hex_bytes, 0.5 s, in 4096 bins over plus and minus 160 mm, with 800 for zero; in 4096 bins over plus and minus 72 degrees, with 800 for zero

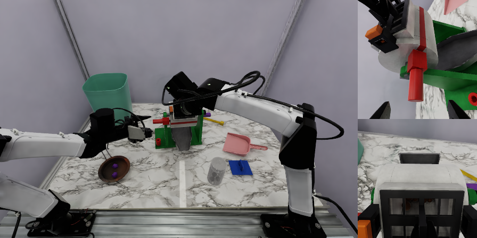R 30 379 524, -11 64 76, 99 0 14, 6. L -123 444 495, 78 21 59, 8 90 -42, 60. Camera 636, 1 64 77, 100 -1 0

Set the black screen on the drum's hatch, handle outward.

87D7EC792827830820D078008008008008008005D1
